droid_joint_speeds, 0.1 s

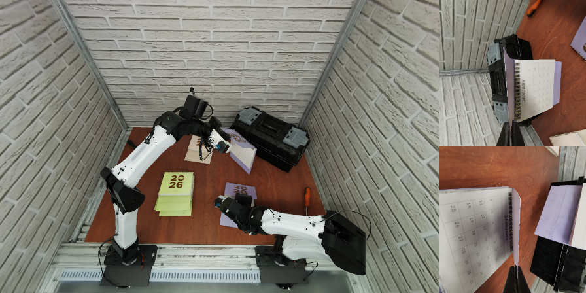R joints 62 67 26 -19 47 -35, 222 -152 89, 80 -4 -59, 59 -10 80, 2. L joints -38 115 130 -57 29 99, 357 -82 341, 21 -80 -57, -39 47 -80, 2. Camera -130 -50 876, 63 0 -77, 0 -100 1

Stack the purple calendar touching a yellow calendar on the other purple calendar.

[0.00, 0.00, 0.00, 0.00, 0.00, 0.00, 1.00, 0.00, 0.00, 0.00, 0.00, 0.00, 0.00, 1.00]
